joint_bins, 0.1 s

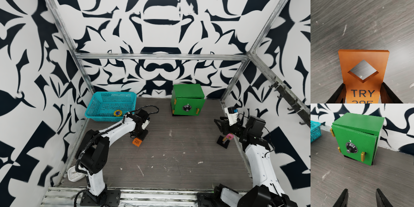R joints -24 71 54 -20 -44 -25, 359 -336 252, 81 39 -43, 42 -91 -2, 42. L joints -30 108 79 -52 -2 -1, 334 125 75, 15 -5 -99, -47 -88 -3, 51. Camera -60 27 873, 65 0 -76, 2 -100 1

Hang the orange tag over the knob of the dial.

128 128 128 128 128 128 115 118 129 123 149 118 120 120
